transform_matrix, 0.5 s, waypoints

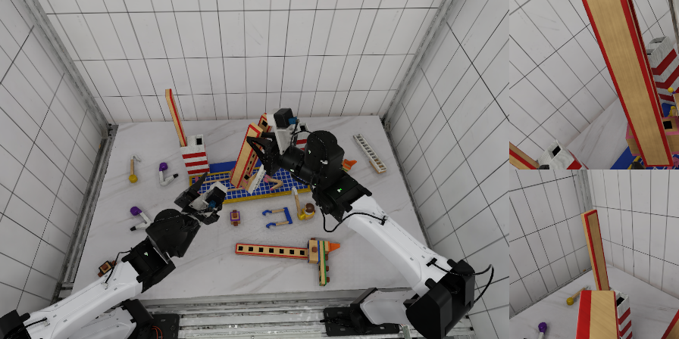R 353 -16 383, 63 77 -7, 76 -64 -15, 15. L 294 89 284, 91 -42 -5, -38 -74 -56, 45. Camera -99 -2 933, 55 -2 -83, -4 -100 0
right matrix: 0.166 0.757 0.632 0.353 -0.042 -0.635 0.771 -0.016 0.985 -0.155 -0.074 0.383; gripper: 0.015
left matrix: -0.196 -0.376 0.906 0.294 -0.523 -0.741 -0.420 0.089 0.829 -0.556 -0.052 0.284; gripper: 0.045

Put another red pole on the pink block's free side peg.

right matrix: 0.061 0.786 0.615 0.342 -0.044 -0.614 0.788 -0.021 0.997 -0.075 -0.003 0.400; gripper: 0.000
left matrix: 0.063 -0.579 0.813 0.302 -0.420 -0.754 -0.505 0.066 0.905 -0.309 -0.291 0.258
